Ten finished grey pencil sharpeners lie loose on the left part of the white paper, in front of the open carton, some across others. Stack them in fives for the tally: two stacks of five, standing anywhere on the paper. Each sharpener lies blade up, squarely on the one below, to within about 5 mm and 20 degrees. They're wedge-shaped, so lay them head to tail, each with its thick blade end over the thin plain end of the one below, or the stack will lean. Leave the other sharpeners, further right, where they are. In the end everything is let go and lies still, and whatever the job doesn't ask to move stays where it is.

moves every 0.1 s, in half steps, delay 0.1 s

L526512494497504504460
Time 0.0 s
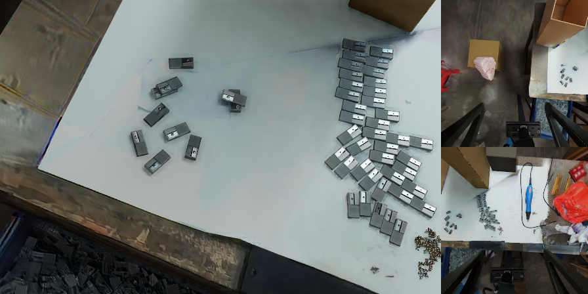C566 R606599288515589544595499468093 L437601343514588545596500470093

L553526486494508507460
L557530485494510507460
L557532485493506508472
L553530486494502507482
L559534486493504510495
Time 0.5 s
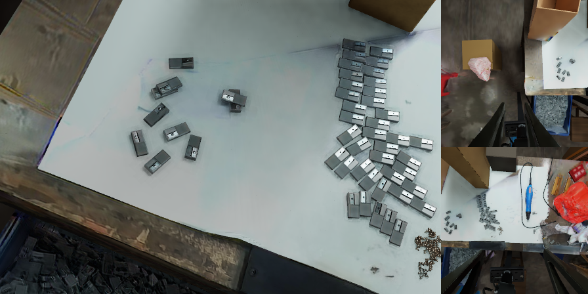C566 R606599288515589544595499468093 L448606340514590540592503461029

L564542486492504511500
L563546488490504511500
L565548487490504511500
L540532492494500507500
L540534492494500507500
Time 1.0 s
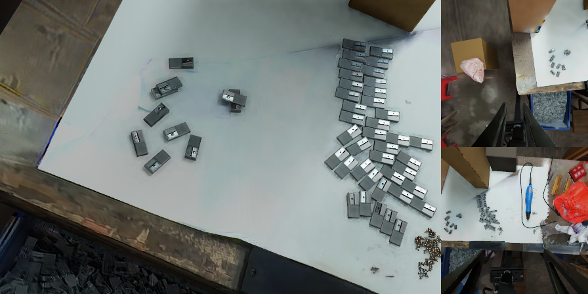C566 R606599288515589544595499468093 L463614337512594533587506451026

L544536490493502508500
L560546487490508511500
L546540490491506509500
L543542489491506509500
L545542488493506508500
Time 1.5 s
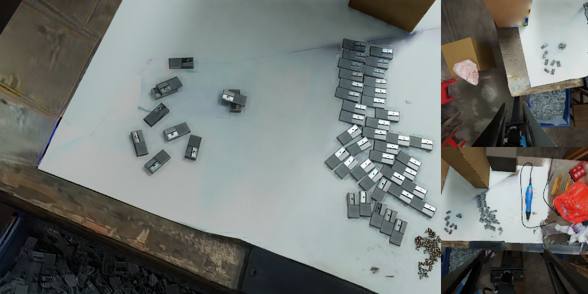C566 R606599288515589544595499468093 L475621334510596527583507444026

L557550485490510511500
L542542487492508511500
L541542488491508509500
L543540489491510509500
L551546487489512510500
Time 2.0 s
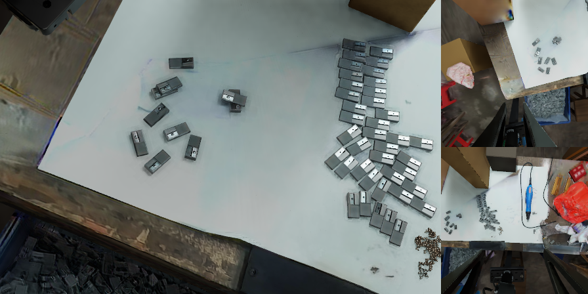C566 R606599288515589544595499468093 L484629332507597521578508437026

L561556485487516510500
L563554484487516506500
L556542487488514503500
L556542487488518503500
L556546487486520504500
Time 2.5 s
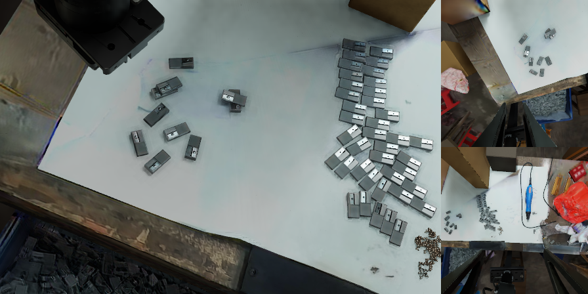C566 R606599288515589544595499468093 L496641329503599513571507429026

L545540488488518503500
L538540487486518504500
L532532487488516503500
L531528490490516502500
L525524488490514502500
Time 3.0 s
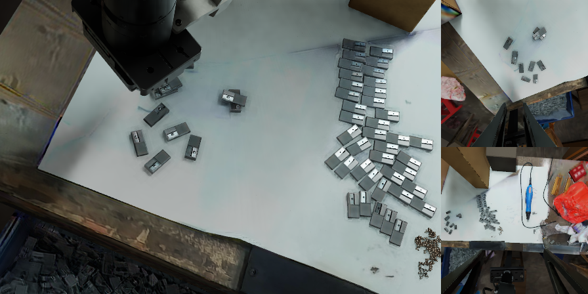C566 R606599288515589544595499468093 L504650328501600507563505423026

L519520489490512502500
L515516491492512502500
L514516491492510502500
L513514490493510503500
L513516490493510503500
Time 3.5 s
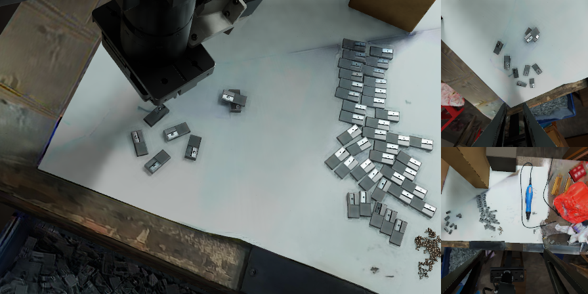C566 R606599288515589544595499468093 L507655327501600503559502419026

L513514490493510503500
L509512491493508503500
L506508493495506503500
L503504492495504503500
L501502493495504503500
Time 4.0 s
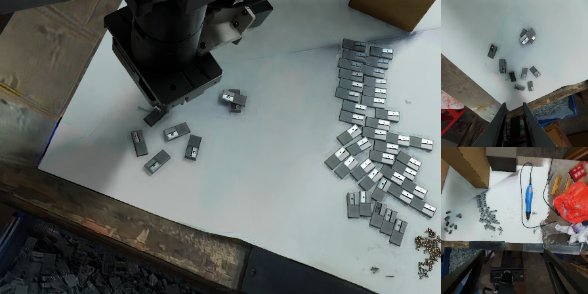C566 R606599288515589544595499468093 L509657327500600502556501417026

L500502491495504503500
L500502491495504503500
L498500492495504503500
L498500492
L497500493
L495500494
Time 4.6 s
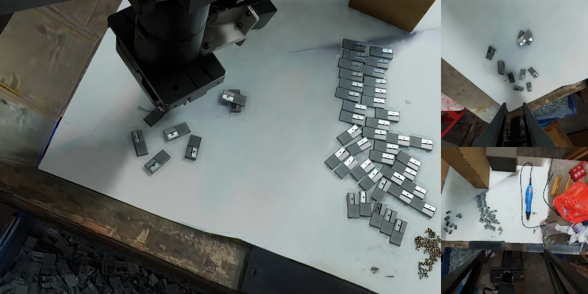C566 R606599288515589544595499468093 L510657326501600500555500416026

L494500496
L496500497
hold
hold
hold
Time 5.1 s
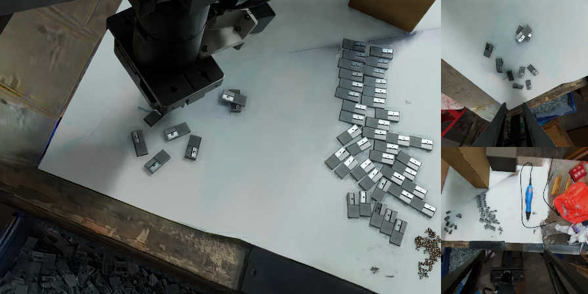C566 R606599288515589544595499468093 L509657326499600499554500416026

hold
L497498499502516499500
L496494495502532499500
L496494495502576499500
L496496495500616500500
L490496493502614499500
L487494491502596499500
